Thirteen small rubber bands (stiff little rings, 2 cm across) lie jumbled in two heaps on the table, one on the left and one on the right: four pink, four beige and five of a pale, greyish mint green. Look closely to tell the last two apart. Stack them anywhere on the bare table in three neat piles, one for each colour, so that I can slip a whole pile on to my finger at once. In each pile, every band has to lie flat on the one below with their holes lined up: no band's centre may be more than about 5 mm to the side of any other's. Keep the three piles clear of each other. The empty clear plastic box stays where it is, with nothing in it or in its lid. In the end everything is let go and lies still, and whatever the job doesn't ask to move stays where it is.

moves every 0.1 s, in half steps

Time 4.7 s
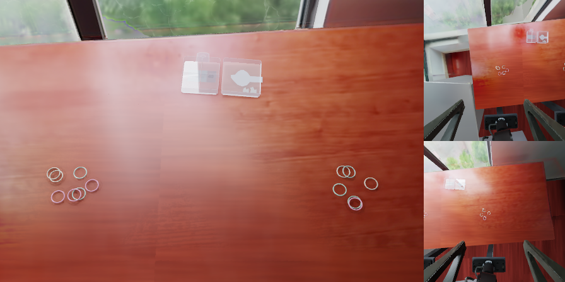C559 R573605321500588547600501499093 L438607322504590543600498496093

R496514501497500500460 L503518503497500500460
R494528503494500500460 L507536504492500500460
R486562506486500500460 L514574508484498501460
R479586507480500500474 L520600517479496502474
R472612511475502500483 L524630524473494504483
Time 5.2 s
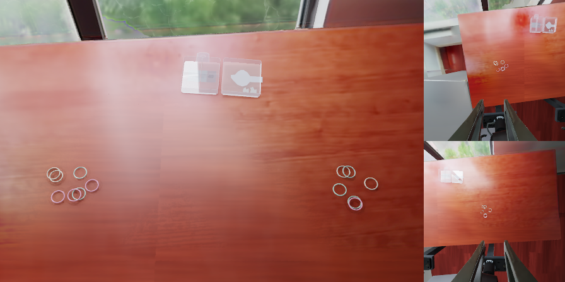C559 R570615321498592539600502501030 L441620322505595532600497495031

R473624516473504499500 L523644531472492506500
R472636520470506499500 L523652534472490506500
R472642523469506497500 L521652535472490506500
R472636523472506497500 L520636534477490506500
R472630523473506496500 L519624532480490506500
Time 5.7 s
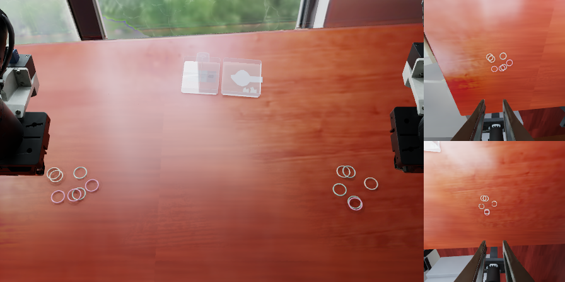C559 R563644323498599515600502500028 L447651325503600507600498497029

R475614520477506497500 L516596527486492506500
R479602518480506497500 L511576523490492504500
R485578513484504499500 L510552513493494504500
R487560507487504499500 L511540503494496503500
R486542500490502499500 L513532496494498503500
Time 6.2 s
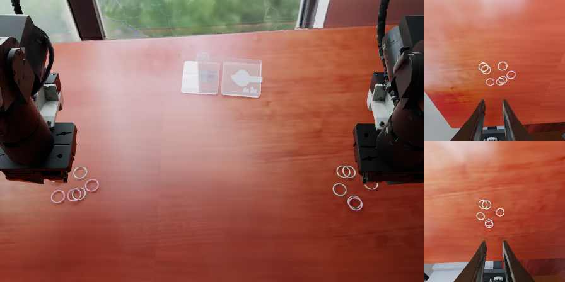C559 R560662327499600504600501498028 L450663329501600502600499499029

R484536493492500497500 L511528491494498503500
R484532487492500497500 L508526491494498503500
R484528485492500497500 L506522491494498503500
R489524486493500499500 L503518492494498503500
R491520486493500499500 L501514490494498503500
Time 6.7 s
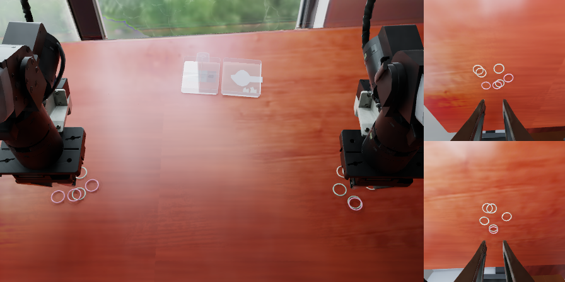C559 R557666328499600503600501499028 L452666329501600502600499499029

R494516486493500499500 L499512490494498503500
R496512484490500499500 L499512490494498503500
R497512483490500499500 L499510490494498503500
R497510483490500499500 L499510487492498503500
R499508484493500499500 L499510487492498503500
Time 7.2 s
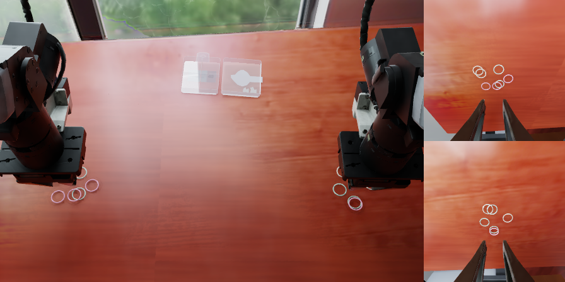C559 R556667328499600503600501499028 L452666329501600502600499499029

R499508484493500499500 L499510487492500503500
R499506484493500499500 L499510487494500503500
R497506483492500497500 L499508487494500503500
R497506483492500497500 L499508487494500503500
R497506483493500499500 L500508489494500503500
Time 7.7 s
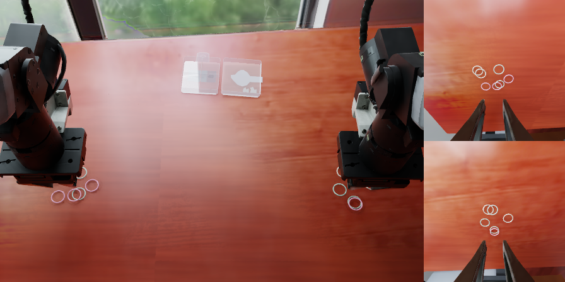C559 R556667328499600503600501498028 L452666329501600502600499499029

R500506483492500500500 L499506490494500503500
R500506483490500499500 L499506490494500503500
R500506483492500497500 L499506490494500503500
R500506483493500499500 L499506490494500503500
R500506483490500499500 L497506489494500503500
R500506483490500499500 L499506490494498503500
R500506483492500497500 L499506490494498503500
R500506483493500499500 L500506492
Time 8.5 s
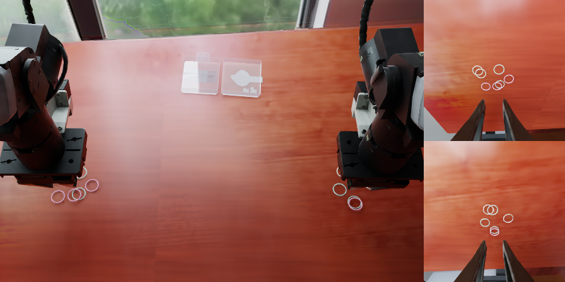C559 R556667328499600503600501498028 L452666329501600502600499499029

R500506483493500499500 L499506493
R500506483493500499500 L499506493
R500506483493498499500 L499504493
R500506483493500499500 L499504493
R500504486493500499500 L499504493
R499504487493500499500 L499504493
R499502487493500499500 L499504493
R499502487493500499500 L499504493
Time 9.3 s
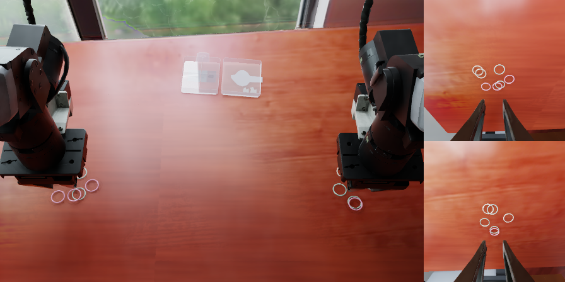C559 R556667327499600503600501498028 L452667329500600501600500500029

R499502487493498499500 L499502493
R499502487493498499500 L500502494
R499502487493498499500 L501502496
R499502487493498499500 L500502497
R499502487493498499500
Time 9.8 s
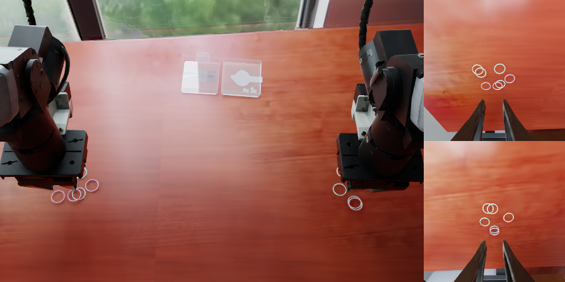C559 R556667327499600502600501498028 L452667329500600500600500500029

R500502489493500499500
R501502493
hold
hold
hold
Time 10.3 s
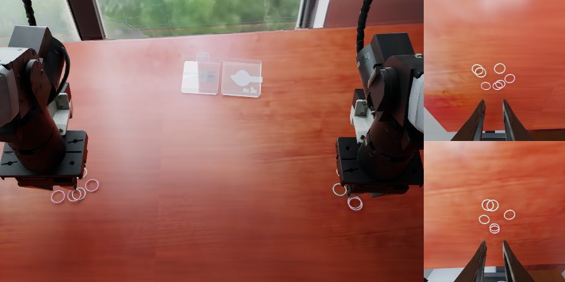C559 R556668325500600499600500499028 L452667328500600500600500500029

hold
R500498503
R500498503
R500496503 L492498500500522500506
R500496503 L482498502501544499506
R500496503 L469496503503582500500
R499496504 L456494504503608500500
R499496504 L456490507506616500500
